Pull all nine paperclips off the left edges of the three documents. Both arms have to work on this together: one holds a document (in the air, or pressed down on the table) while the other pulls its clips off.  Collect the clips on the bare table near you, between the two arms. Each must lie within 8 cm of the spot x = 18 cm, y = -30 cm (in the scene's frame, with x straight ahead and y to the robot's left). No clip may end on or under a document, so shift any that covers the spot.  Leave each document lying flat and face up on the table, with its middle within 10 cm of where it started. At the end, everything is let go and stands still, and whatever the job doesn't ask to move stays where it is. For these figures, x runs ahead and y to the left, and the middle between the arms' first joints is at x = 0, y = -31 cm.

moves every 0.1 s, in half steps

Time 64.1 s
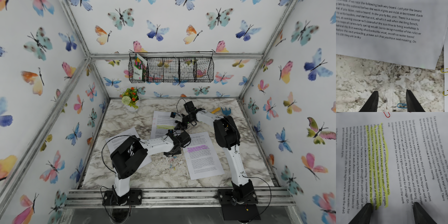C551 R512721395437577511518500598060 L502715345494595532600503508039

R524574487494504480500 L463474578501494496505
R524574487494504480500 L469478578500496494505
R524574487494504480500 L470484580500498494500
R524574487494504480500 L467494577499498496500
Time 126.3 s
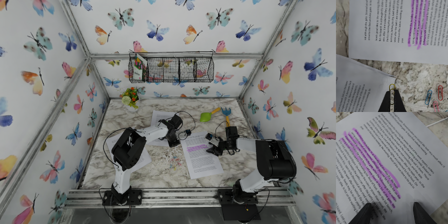C551 R566721352444578528545500589059 L513712354531595506523499403007

R513536490493500487500
R513536490493500487500
R513536490493500487500
R513536490493500487500
R513512490493500487500 L498504479
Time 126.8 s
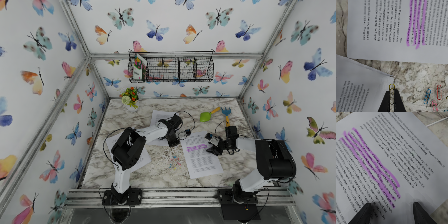C551 R566721352444578528545500589059 L512712353531595505523498403007

R513488490493500487500 L493506455
R513464490493500487500 L492508434
R511440494496500490500 L497502428
R504426493 L503500431507498496500
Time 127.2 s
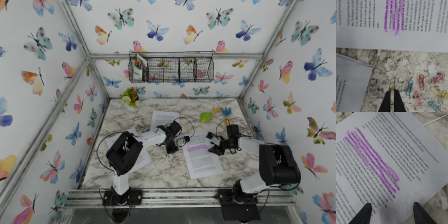C551 R568715351449581527546499589059 L509714342530595503521496402007

R503428486 L500500442508496497500
R500450480493498499500 L501500465508494497500
R502466472493498499500 L504508482507492498500
R504476470493498499500 L504514490507492498500
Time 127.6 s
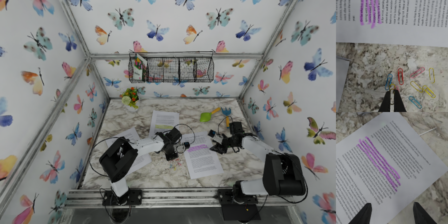C551 R568707349449582526546500589059 L509715333531595503521496402007

R504476470 L503520489506494500500
R502480477 L503514491506496500500
R501488484 L506510500507496498500
R501496493 L507510507510496498500
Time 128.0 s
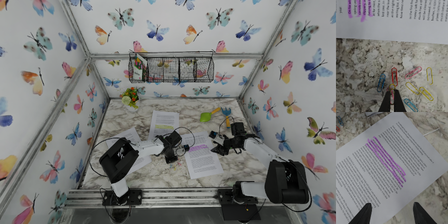C551 R568704345449582525545500589059 L508717331531595503522496403007

L506514508508496500500
L506518508507496498500
L504518510506496500500
R501498504 L503516508504496501500
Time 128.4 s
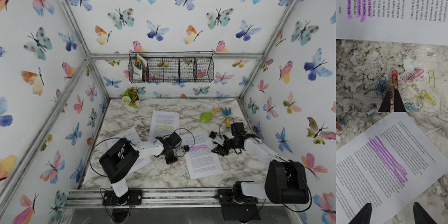C551 R568704344449582524545501590059 L509719331532595505522498403007

R501498504 L502512507
R501496504 L500512506503496503518
R499498504 L500510506503496503518
R499498504 L500510506503498503511
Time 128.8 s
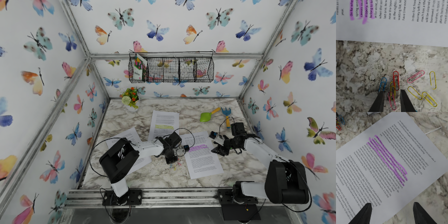C551 R568704344449582524544501590059 L509719332532594506523498403023

R499498504 L500510503
L500510503
L499510501
L499510501
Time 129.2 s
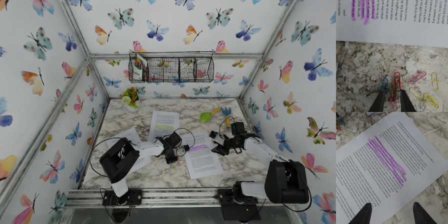C551 R568704345449582525544501590059 L509719332532595507523499403024

L499508499
L499504499
hold
hold
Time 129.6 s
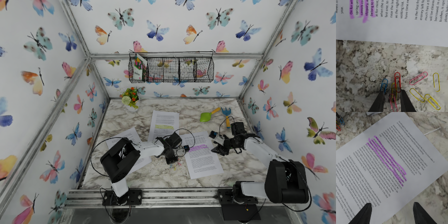C551 R568704345449582525544501590059 L509720332531595507523499403024

hold
L497474497500492500506
L496448493500484500506
L485428478500476500509
L480410469503472497506
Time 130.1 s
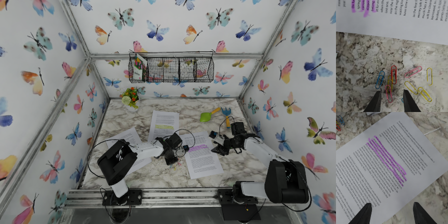C551 R568704345449582525544501590059 L508715329529595508530499404033

L472408459503470497508
L459420450500470500506
L452438446497470503508
L449450446496470504505
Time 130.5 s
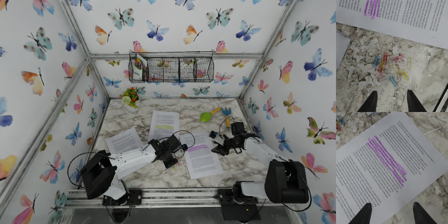C551 R568704345449582525544501590059 L505702322531594514541500409043

L460468464497478506500
L471484481497484506500
L480494495497490506500
L486496497499494504500
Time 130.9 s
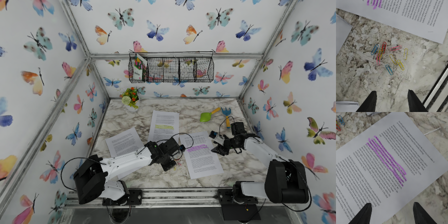C551 R568704345449582525544501590059 L502700319529595515547499412044

L490494499
L492494500
L494494500
L499492501
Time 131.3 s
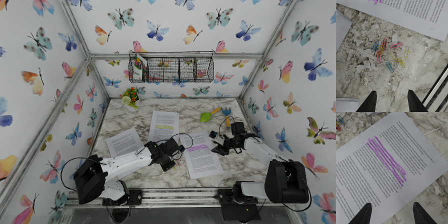C551 R568704345449582525544501590059 L501700318527595514548500412044

L499492501
L500494503
L501494501
L503498500
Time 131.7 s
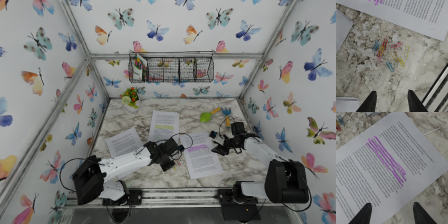C551 R568704345449582525544501590059 L500700318527595515548500412044

L503498500
hold
hold
hold
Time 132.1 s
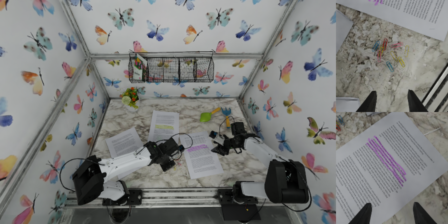C551 R568704345449582525544501590059 L500700318527595515548500412044

hold
hold
hold
hold
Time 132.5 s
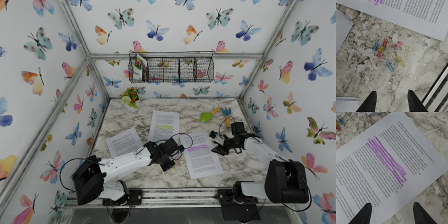C551 R568704345449582525544501590059 L500700318527595515548500412044

hold
hold
hold
hold
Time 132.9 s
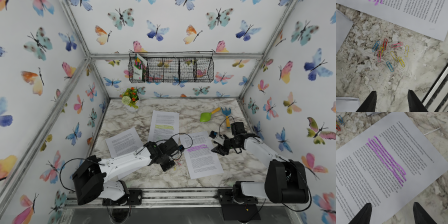C551 R568704345449582525544501590059 L500700318527595515548500412044

hold
hold
hold
hold
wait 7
done
